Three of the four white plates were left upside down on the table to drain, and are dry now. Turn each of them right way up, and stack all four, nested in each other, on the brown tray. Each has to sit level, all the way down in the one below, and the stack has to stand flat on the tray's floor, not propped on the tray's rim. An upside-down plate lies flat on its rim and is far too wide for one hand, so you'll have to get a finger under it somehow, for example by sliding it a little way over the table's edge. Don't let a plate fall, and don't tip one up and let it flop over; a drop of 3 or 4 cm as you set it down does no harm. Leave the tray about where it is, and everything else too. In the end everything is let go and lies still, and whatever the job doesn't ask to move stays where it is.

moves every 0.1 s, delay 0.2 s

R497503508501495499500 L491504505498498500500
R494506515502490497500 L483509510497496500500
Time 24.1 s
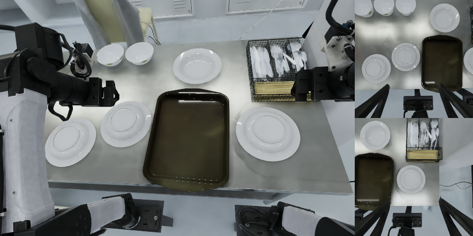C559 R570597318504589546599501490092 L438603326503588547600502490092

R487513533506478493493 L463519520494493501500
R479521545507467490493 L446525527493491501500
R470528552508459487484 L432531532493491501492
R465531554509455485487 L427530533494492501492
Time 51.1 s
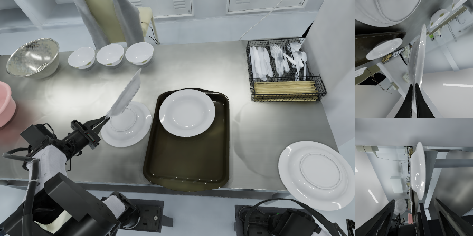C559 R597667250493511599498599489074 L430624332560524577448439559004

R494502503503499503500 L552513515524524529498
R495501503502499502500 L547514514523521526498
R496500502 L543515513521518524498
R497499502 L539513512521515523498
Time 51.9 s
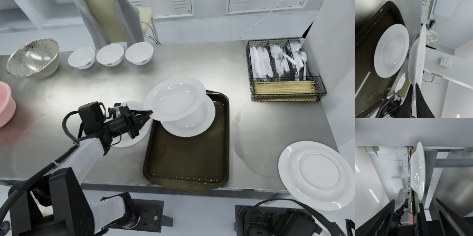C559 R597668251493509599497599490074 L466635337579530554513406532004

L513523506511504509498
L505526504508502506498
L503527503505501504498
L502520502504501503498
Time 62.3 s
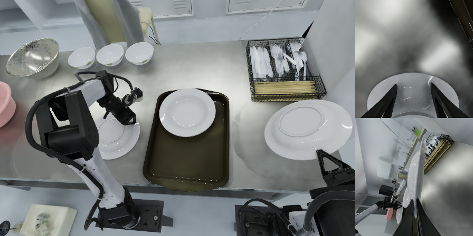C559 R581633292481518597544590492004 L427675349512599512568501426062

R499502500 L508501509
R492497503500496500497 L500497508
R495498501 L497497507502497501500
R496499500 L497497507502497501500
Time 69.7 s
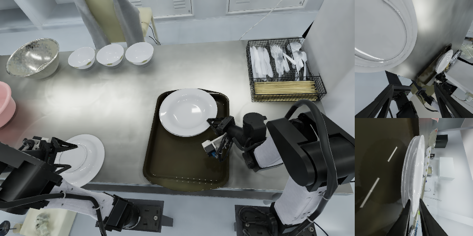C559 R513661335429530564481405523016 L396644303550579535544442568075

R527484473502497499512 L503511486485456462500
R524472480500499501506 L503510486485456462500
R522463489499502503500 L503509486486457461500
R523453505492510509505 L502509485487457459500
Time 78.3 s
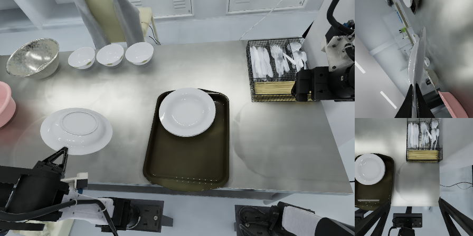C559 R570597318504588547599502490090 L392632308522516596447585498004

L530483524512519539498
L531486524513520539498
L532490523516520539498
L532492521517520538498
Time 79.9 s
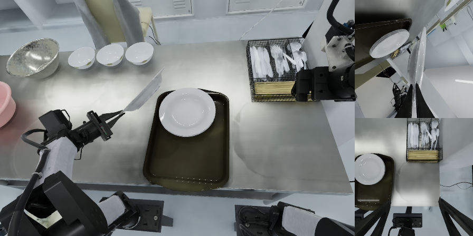C559 R570597318504588547599502490090 L441623335571523567457439567004

L534513511526515528498
L532515511525514526498
L530517511522512524498
L528519511521510523498
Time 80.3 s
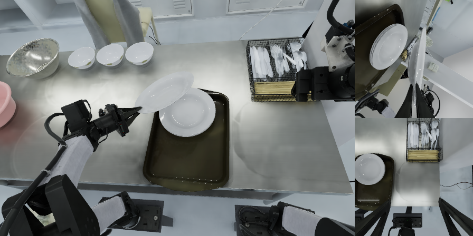C559 R570597318504588547599502490090 L458626338578526557495412548004

L524520510520508521498
L520521510519506519498
L512527508514503515498
L506532506510501512498
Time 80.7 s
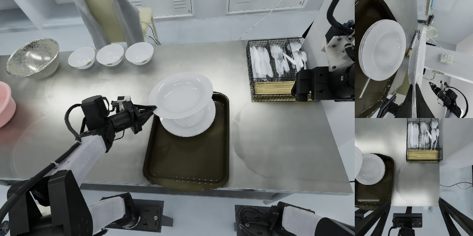C559 R570597318504588547599502490090 L470631339581528552516405527004

L501536505506500509498
L499537503504500507498
L498529503503500505498
L498522501503500505498
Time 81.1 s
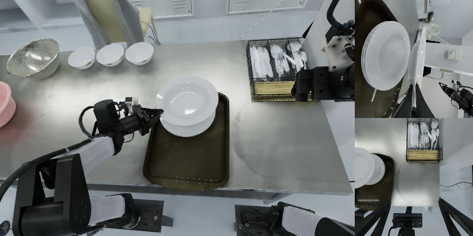C559 R570597318504588547599502490090 L473641339580530552524405518004

L498511502504500505498
L498506502505500505498
L498503503505500505498
L498504502505500504498
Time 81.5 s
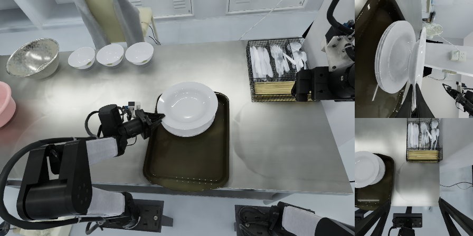C559 R570597318504588547599502490090 L473647339580531552524405520004

L498504502504500504498
L498504502504500504498
L498503502503500504498
L499502501502500503498
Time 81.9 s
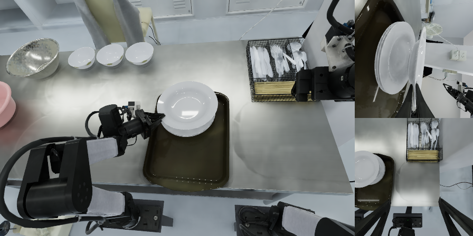C559 R570597318504588547599502490090 L473647339580531552525405518004

hold
hold
hold
hold
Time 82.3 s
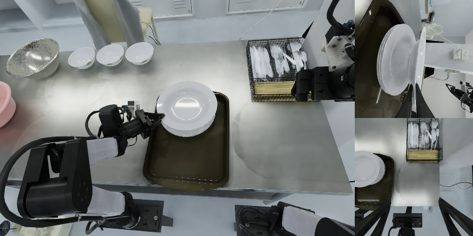C559 R570597318504588547599502490090 L473648340579532553528405515004

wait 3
L499502503
L498505505
L497513507
L497516509
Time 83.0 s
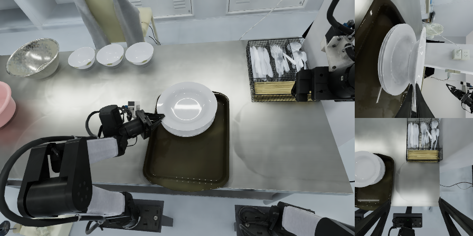C559 R570597318504588547599502490090 L473649340579533553528405516004

L497517506
L497517503
L498512501
L499509499
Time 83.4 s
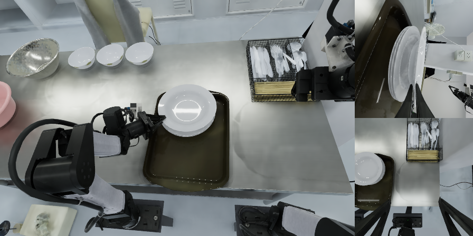C559 R570597318504588547599502490090 L472654342579532553528405516004

L499505498500500499514
L498502499501500500513
L499502498500500499509
L499503497
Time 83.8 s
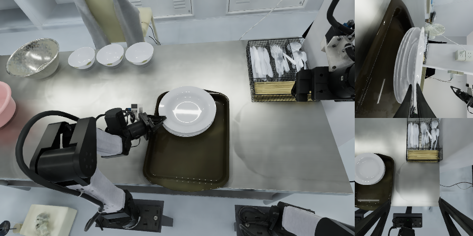C559 R570597318504588547599502490090 L472657342579532553528405515011

L499503497
L499503497
L500502497
hold
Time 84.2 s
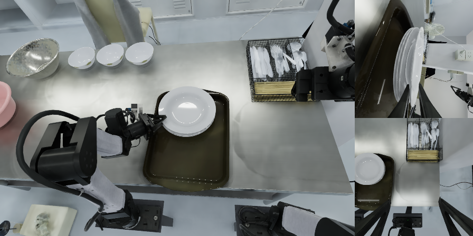C559 R570597318504588547599502490090 L472657342579532553528405514016

L497500498
L495500497
L487500492
L480500487
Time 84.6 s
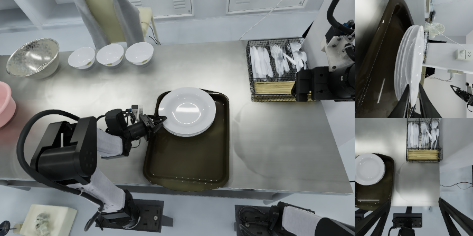C559 R570597318504588547599502490090 L473657341579531552528405515016

L473496482502500502512
L470494479504500503512
L471484481508501504511
L474475484511502505505
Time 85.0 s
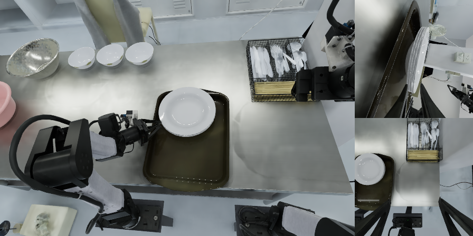C559 R570597318504588547599502490090 L467659338579533551525406522022

L479462493514503506500
L480451502517503508500
L485444507517503508518
L489443508516502508518
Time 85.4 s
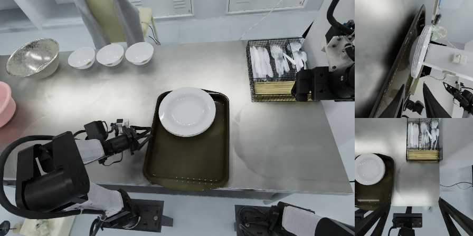C559 R570597318504588547599502490090 L459655329580534550522407530032

L492452508513502507540
L493461507510501505540
L494475506508500504525
L495482505507500504507
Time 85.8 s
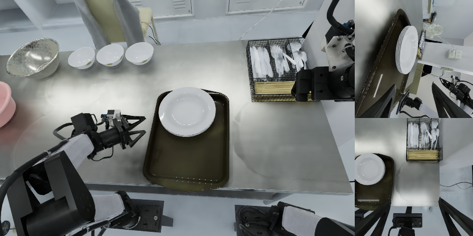C559 R570597318504588547599502490090 L457641329580532551525406522076

L495486505506500504500
L495487505505500504500
L495486506505500504500
L495487506505499503500
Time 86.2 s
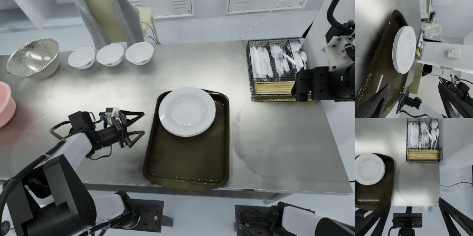C559 R570597318504588547599502490090 L457639329580532551525405520091

L495490504505499503500
L497495502502499502500
L498497502
hold
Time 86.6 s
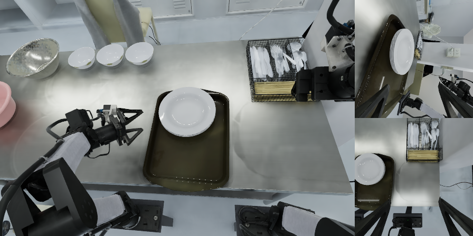C559 R570597318504588547599502490090 L456637330579532552527405516091

hold
hold
hold
hold
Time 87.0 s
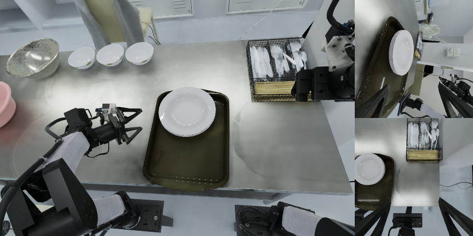C559 R570597318504588547599502490090 L455636330579532553528405515091

hold
hold
hold
hold
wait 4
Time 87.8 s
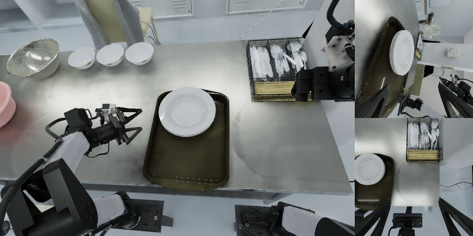C559 R570597318504588547599502490090 L455636330579532553528405516091

hold
hold
hold
hold
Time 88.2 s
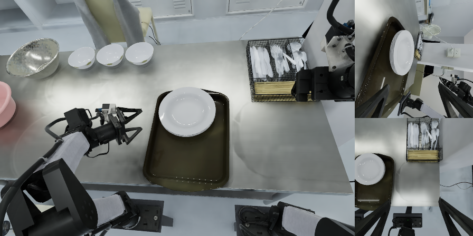C559 R570597318504588547599502490090 L455636330579532553528405516091

done
